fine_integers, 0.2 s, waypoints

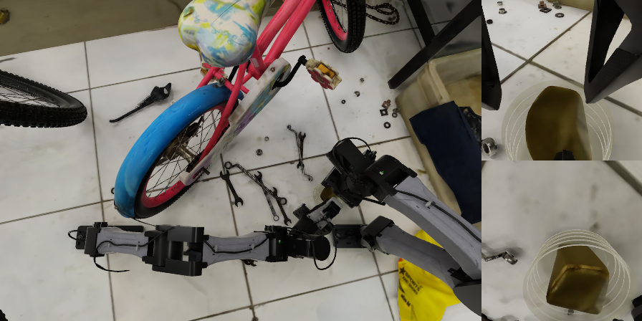R 139 -280 103, 2 1 -100, -65 -76 -2, 57. L 100 -260 74, 66 -66 -35, -71 -71 1, 0. Camera 51 1 874, 21 -1 -98, 0 -100 1
13881,-28041,10308,-29312,10765,-242,5660,9960,-25954,7368,21042,-8592,14479,0

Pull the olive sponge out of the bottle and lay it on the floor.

13223,-28429,9641,-29522,10759,-67,5610,9652,-25303,5616,21354,-8912,14461,0
